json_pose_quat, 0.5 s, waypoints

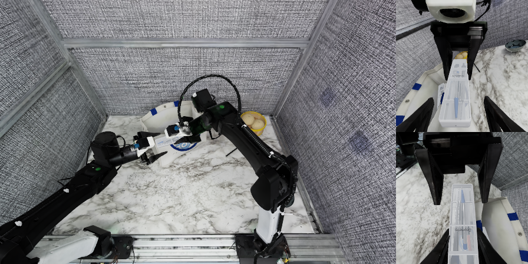R 337 31 283, 1 79 -62, 84 33 43, 36. L 311 89 280, 49 -86 -17, -81 -37 -45, 74. Camera -58 -56 795, 64 0 -77, -1 -100 0
{"right": {"position": [0.337, 0.031, 0.283], "rotation": [0.207, -0.433, -0.789, -0.384], "gripper": 0.036}, "left": {"position": [0.311, 0.089, 0.280], "rotation": [0.186, 0.553, -0.527, 0.618], "gripper": 0.074}}

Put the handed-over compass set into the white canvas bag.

{"right": {"position": [0.337, 0.030, 0.283], "gripper": 0.000}, "left": {"position": [0.311, 0.089, 0.279], "rotation": [0.185, 0.553, -0.527, 0.619], "gripper": 0.032}}
